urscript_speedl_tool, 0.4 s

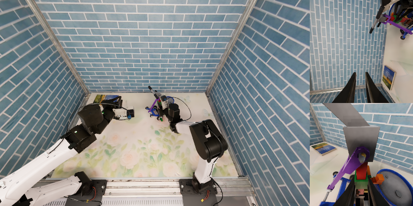R 45 651 540, -44 20 88, 88 -9 46, 26. L -174 446 392, 30 14 95, 4 99 -16, 21. Camera 801, 1 77 64, 100 -1 0

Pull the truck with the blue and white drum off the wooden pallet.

speedl(in_tool([0.005, -0.026, -0.002, -0.06, 0.01, -0.19]), a=5) # right
rq_move(214) # right
speedl(in_tool([0.000, 0.000, 0.000, 0.00, 0.00, 0.00]), a=5) # left
rq_move(198) # left
